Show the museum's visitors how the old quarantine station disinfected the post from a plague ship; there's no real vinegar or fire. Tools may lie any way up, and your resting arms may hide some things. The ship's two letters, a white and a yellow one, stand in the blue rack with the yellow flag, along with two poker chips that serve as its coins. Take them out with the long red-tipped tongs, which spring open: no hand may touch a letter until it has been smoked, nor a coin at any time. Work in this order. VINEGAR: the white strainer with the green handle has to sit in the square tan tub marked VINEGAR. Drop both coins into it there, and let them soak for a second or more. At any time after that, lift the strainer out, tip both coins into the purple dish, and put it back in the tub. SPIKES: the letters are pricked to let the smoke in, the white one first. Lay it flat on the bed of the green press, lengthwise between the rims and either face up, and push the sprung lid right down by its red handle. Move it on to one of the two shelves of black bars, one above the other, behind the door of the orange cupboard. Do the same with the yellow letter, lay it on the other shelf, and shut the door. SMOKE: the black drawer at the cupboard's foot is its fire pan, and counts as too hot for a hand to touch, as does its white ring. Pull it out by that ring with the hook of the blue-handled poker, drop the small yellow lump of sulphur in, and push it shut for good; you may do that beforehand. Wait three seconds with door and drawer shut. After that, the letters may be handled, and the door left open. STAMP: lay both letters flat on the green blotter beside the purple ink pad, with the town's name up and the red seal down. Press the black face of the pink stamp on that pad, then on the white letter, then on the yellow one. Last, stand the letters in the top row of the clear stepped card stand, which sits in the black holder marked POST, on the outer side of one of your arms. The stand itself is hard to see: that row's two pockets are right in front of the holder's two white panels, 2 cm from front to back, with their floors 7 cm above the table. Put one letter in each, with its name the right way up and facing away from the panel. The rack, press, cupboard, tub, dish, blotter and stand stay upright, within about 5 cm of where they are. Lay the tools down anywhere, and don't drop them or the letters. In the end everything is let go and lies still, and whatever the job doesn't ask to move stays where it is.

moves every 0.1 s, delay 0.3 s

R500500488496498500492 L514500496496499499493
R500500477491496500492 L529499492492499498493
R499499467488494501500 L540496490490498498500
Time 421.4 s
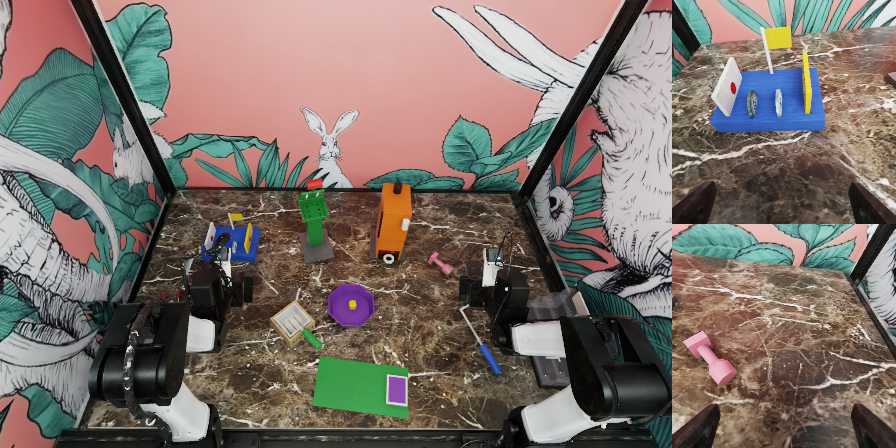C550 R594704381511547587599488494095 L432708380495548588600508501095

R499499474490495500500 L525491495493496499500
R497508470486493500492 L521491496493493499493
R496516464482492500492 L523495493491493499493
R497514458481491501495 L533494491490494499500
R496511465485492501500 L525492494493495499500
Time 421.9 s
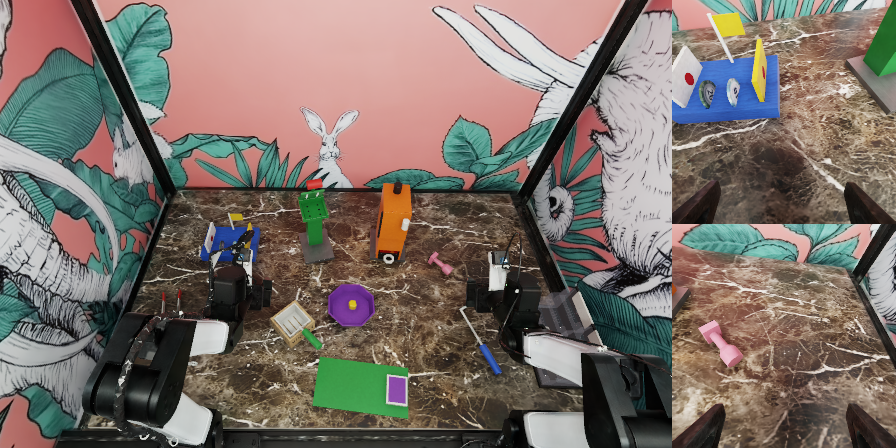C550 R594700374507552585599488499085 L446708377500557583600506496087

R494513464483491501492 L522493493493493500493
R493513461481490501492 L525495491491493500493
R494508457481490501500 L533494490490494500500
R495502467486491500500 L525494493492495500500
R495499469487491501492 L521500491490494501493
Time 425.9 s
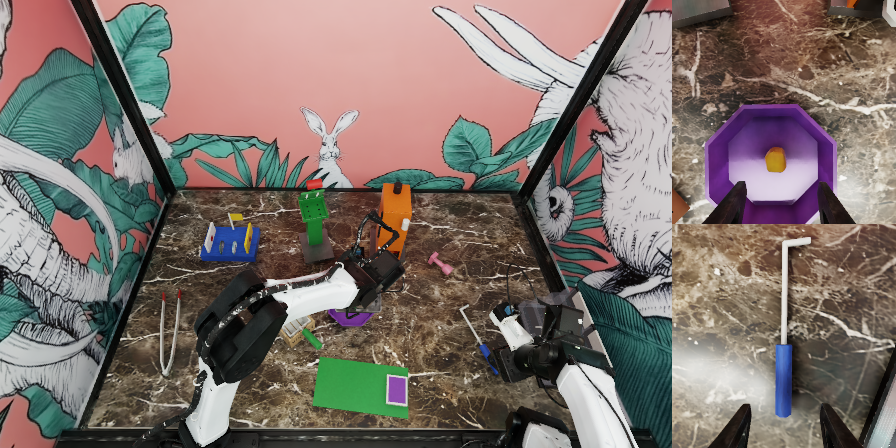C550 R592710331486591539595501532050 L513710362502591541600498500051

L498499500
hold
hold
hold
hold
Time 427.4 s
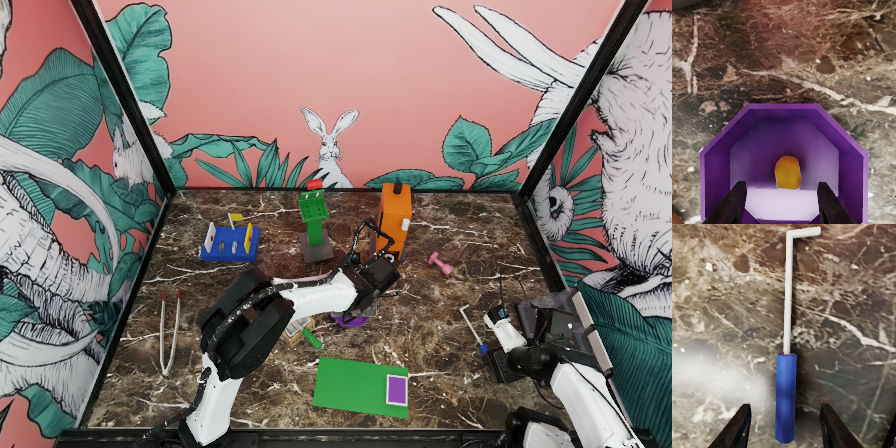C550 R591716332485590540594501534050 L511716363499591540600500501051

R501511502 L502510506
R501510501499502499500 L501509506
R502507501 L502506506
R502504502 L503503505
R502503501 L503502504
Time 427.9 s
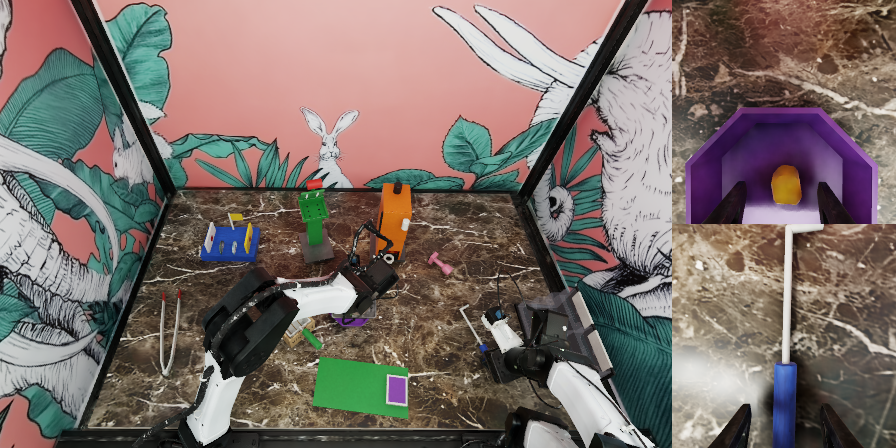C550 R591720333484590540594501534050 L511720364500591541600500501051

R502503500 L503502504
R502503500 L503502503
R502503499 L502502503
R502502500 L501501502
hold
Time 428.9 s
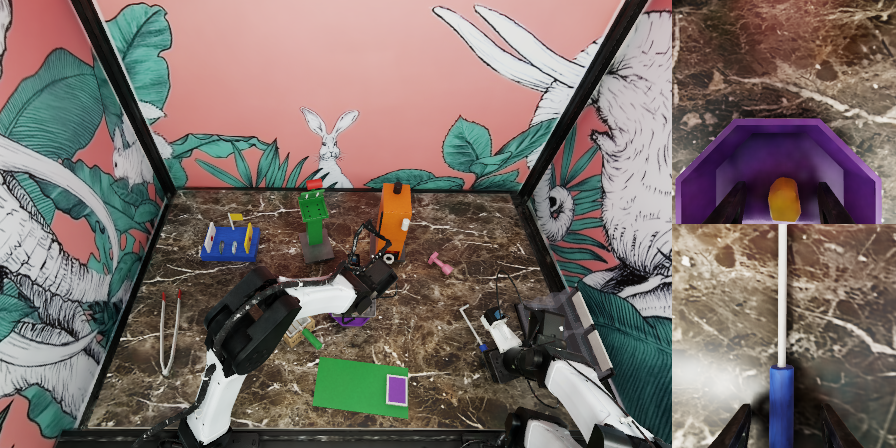C550 R592721334486591540595500532050 L511720365501591542600499500051

R500500499500500500460 L501500499499500500460
R500500499500500500470 L501500499499500500477
R500500499500500500485 L501500499499500500490
R500500499500500500485 L501500499499500500490
R499500499500500500486 L501500499499500500490
R499501499
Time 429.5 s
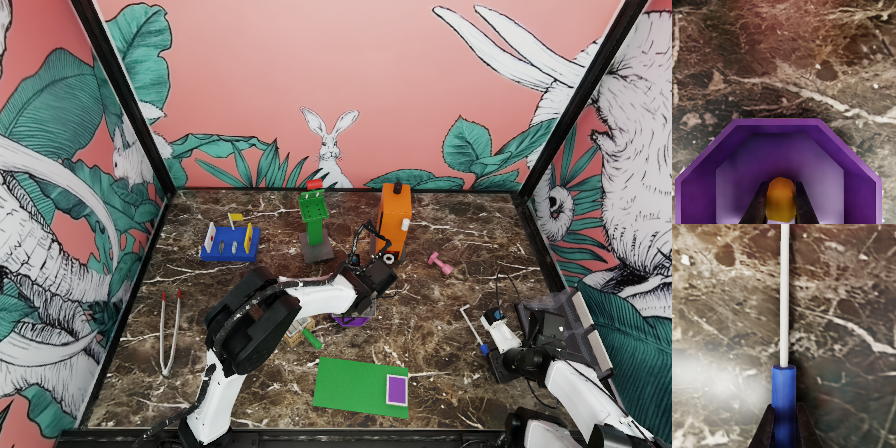C550 R592721333486591540595500532015 L511720365501591542600499500019

hold
hold
hold
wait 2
R499490497499500500490 L500486498
R498479495498500501490 L500472498
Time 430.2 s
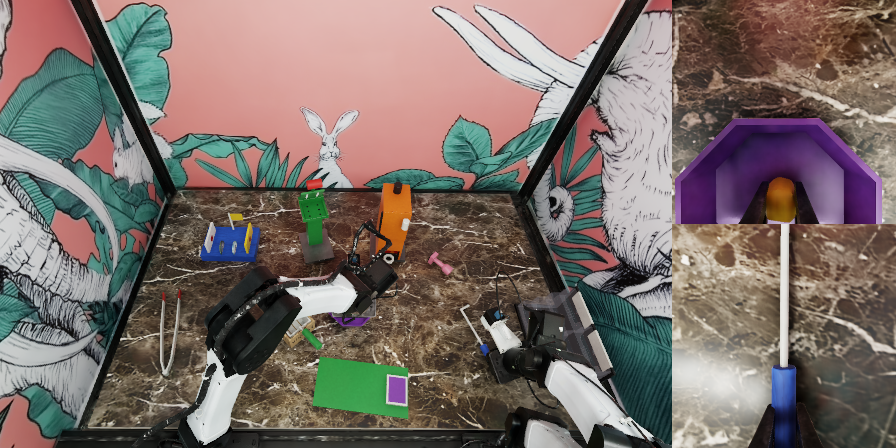C550 R591721333486591540595500532015 L511720365500591542600499500018

R497464498499500502490 L501456502503500498490
R497450506502500503490 L504442508507500497490
R490454510499502510490 L504441513515500495490
R480466508494503517490 L503445516522500495490
R472476508491503523490 L497454519527500497490
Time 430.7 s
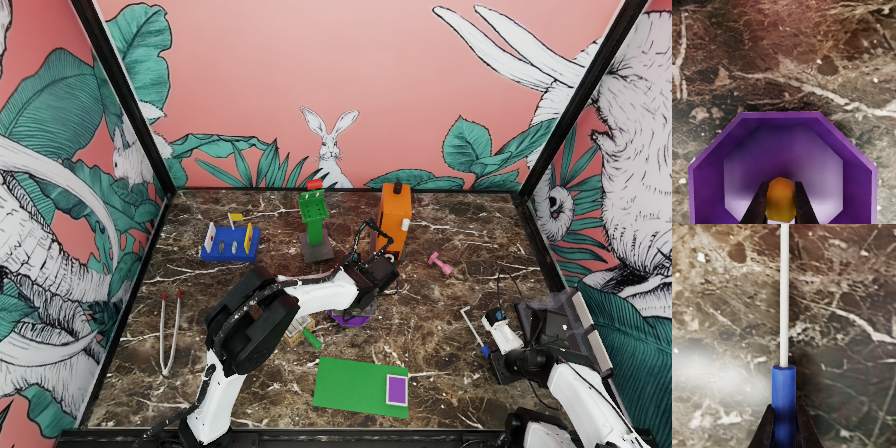C550 R591716332486591538595501532015 L511717364499592539600501500018

R468480510490504526490 L496461520530501498490
R467477514492505527490 L497462523532502498490
R467474518494506527490 L499457527534501496490
R467472520495506528490 L501452528536501495490
R467472520494506528490 L503448528537501495490
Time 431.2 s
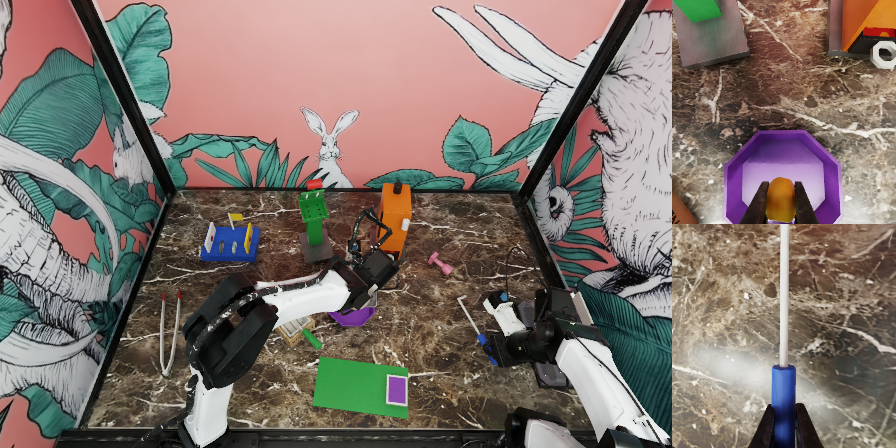C550 R584707335468590529593525525015 L510706368502582557600499498018

R466471520494506529490 L502447527537500495490
R466471521494506529490 L500446527537500494490
R467470522496506529490 L498454525534500495490
R468469525497505529490 L497461523532500495490
R468468526497505529490 L499463518525499495490
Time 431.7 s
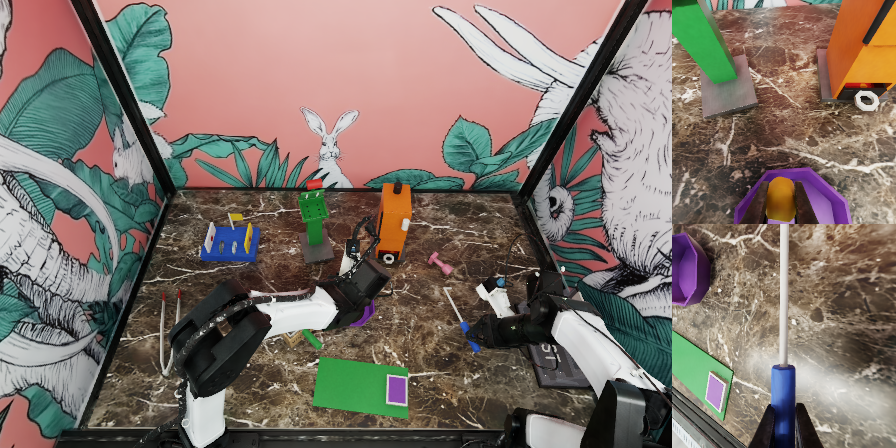C550 R573702340445580523583554513015 L509700376505560580600501493018

R468467527497505529490 L499467514519498495490
R468468525496506530490 L498473511513497495490
R468469523495506530490 L495480507509497496490
R469470521494506531490 L494485506507497497490
R469472519494505531490 L494487504507497498490
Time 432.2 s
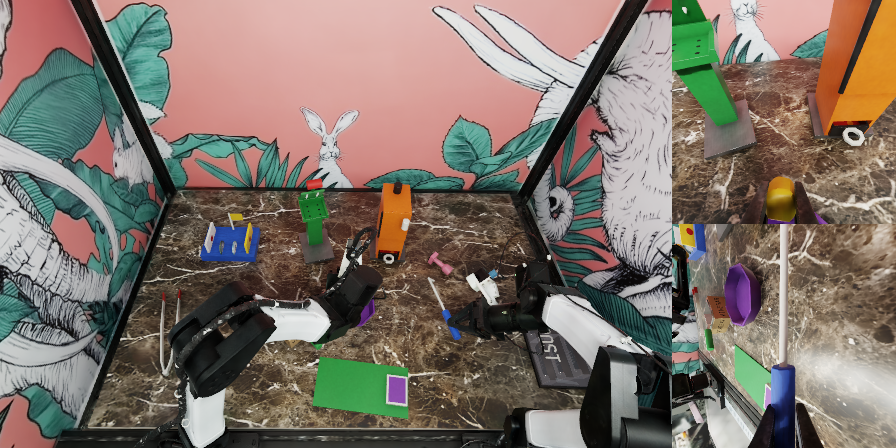C550 R563698345426565520566575501015 L510695380510543590599501489018

R470473516493504530490 L495488504506497497490
R470473516492503530490 L498488503505498497490
R471473517493504529490 L499490502503499497490
R472475517494504527490 L500493501
R476474522496503525490 L500496500
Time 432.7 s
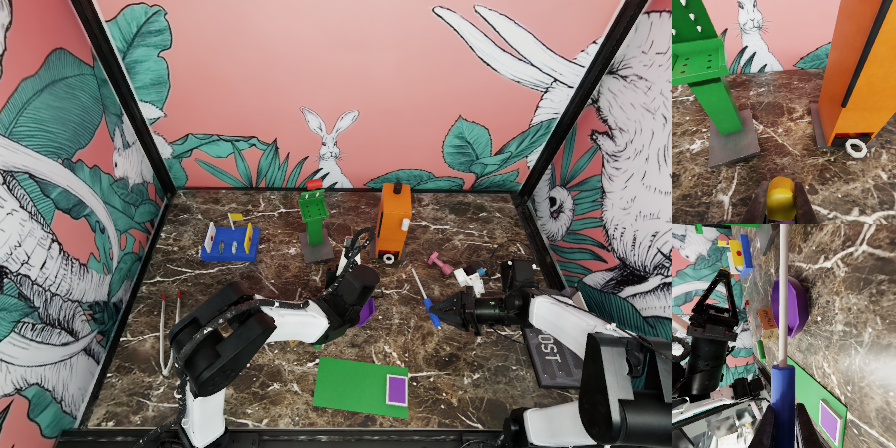C550 R552694349412542520540591485015 L509693381508538592600501491018

R479469528500502524490 L500497499
R489469536506501518490 L500497499
R495471535510499512490 L500497499
R499473533512498508490 L500497499
R501474529513498505490 L500498500
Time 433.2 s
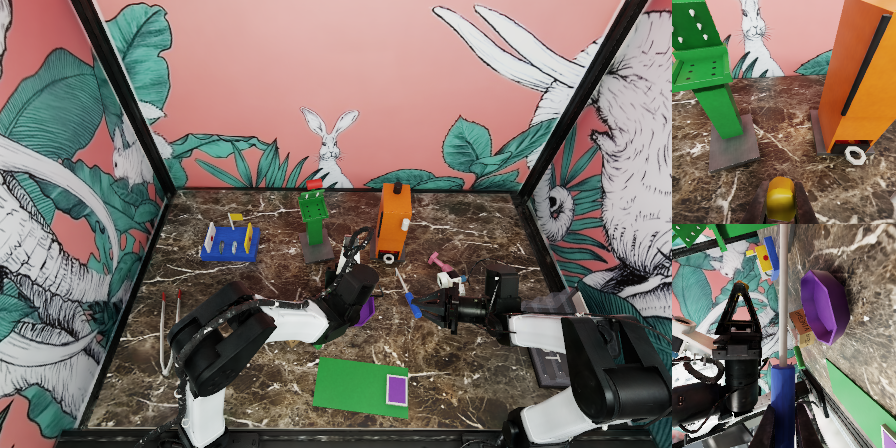C550 R542693354405521522512594467015 L509691382508536593600500492018

R501482522512498503490 L501500499
R501491514509498502490 L500501500
R501495511507498501490
R501496511507499501490
R501495511508499501490
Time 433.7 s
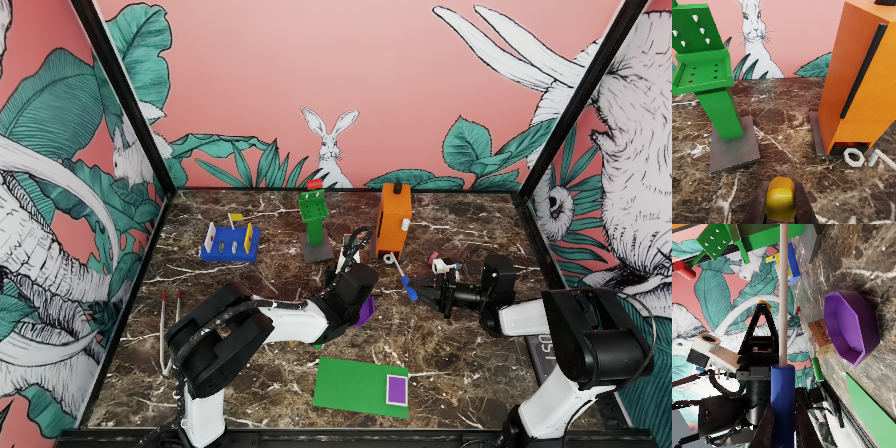C550 R541690362404513523505595469015 L509690382508535593600499492018

R501495512508499501490
R501495512508499501490
R501492511508499500490
R501489511509499500490
R501488511509499500490
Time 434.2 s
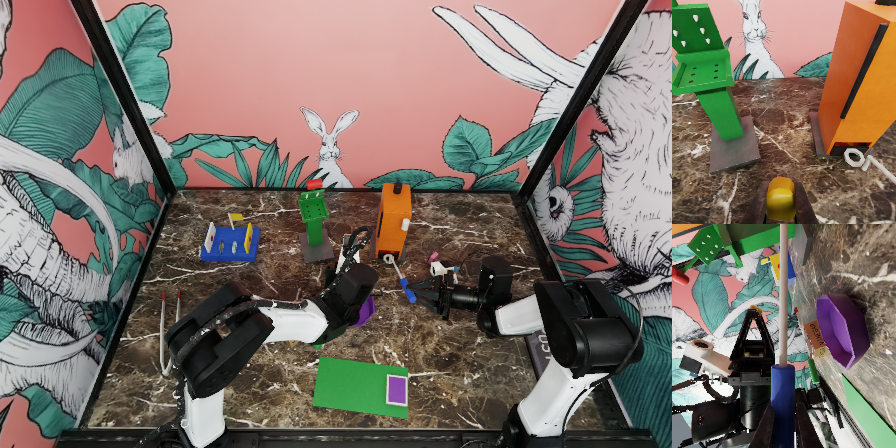C550 R541694363404513523505594467015 L509690382508535593600499492018

R502488510509499500490
R502489510509499500490
R502489510509499500490
R501490507507499501490
R501494503505499501490
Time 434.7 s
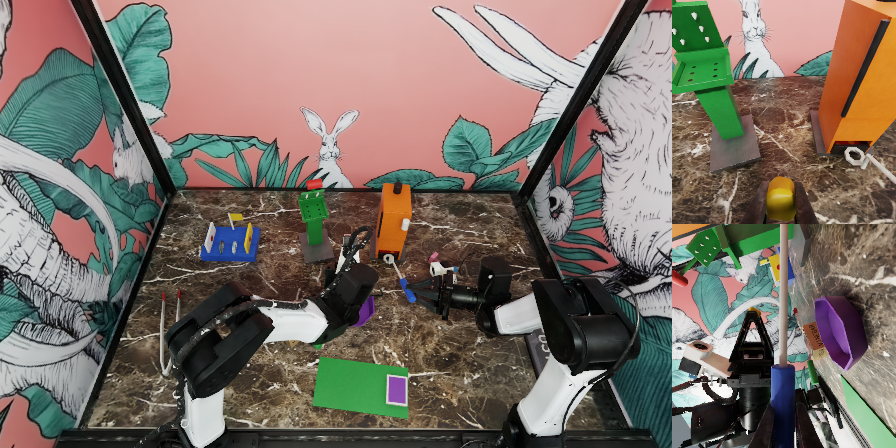C550 R541694364404513523505594467015 L509691382508536593600499491018

R501497501
hold
hold
hold
hold
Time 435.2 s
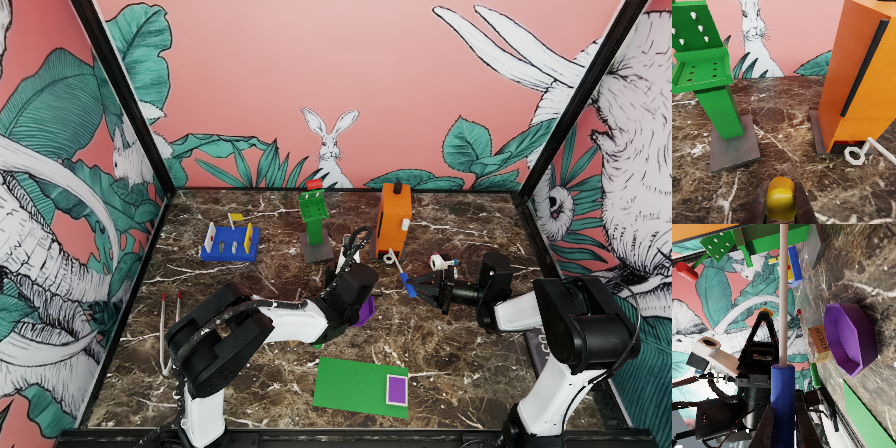C550 R541692365403511523505596474015 L509691382508536593600499491018

hold
R500505504499501499490
R500510508499502498490
R500514508
R500516506500503498490
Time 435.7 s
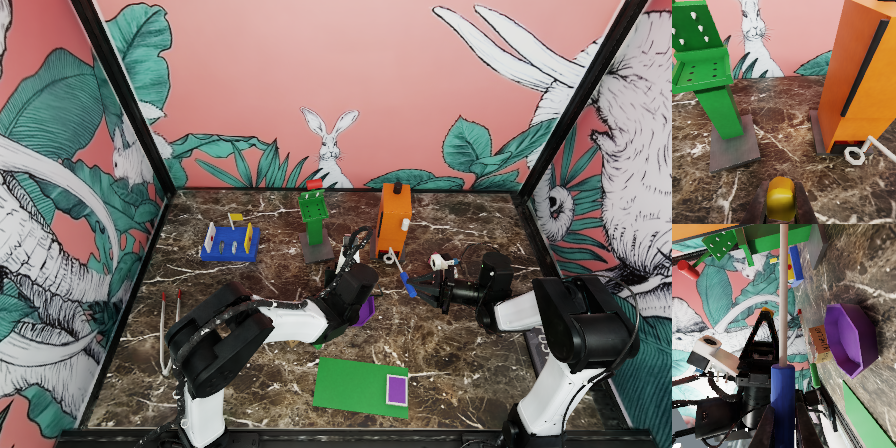C550 R541692366403510522505597475015 L509691382508536593600499491018

R500516503
R500514502
R500515500501502499490
R500517499
R500516498499501499490
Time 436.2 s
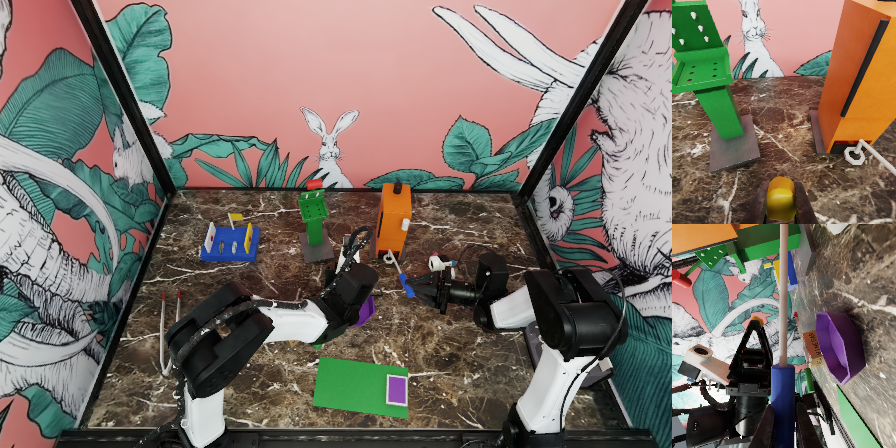C550 R541696368403511523505596473015 L509691382508536593600499491018

R500514497
R500509497
R500506497
R499502488
R498499478500501499490
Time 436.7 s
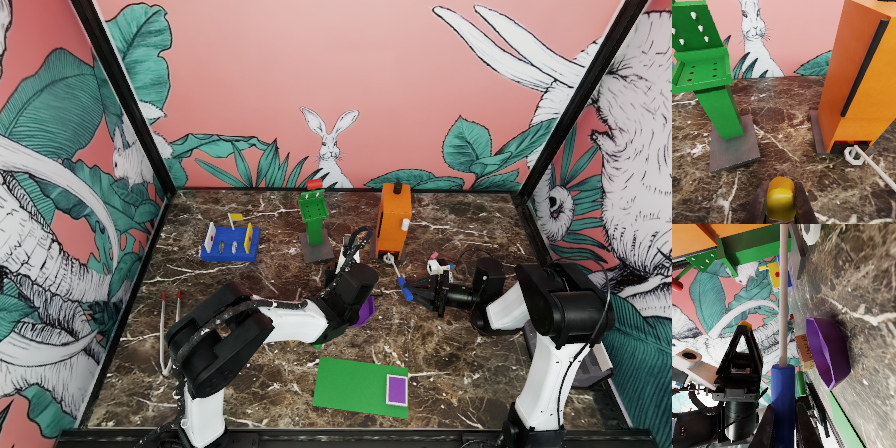C550 R541701368403512523505596473015 L509691382508536593600499491018

R497499471
R497496471
R497494481
R497496483
R497496484
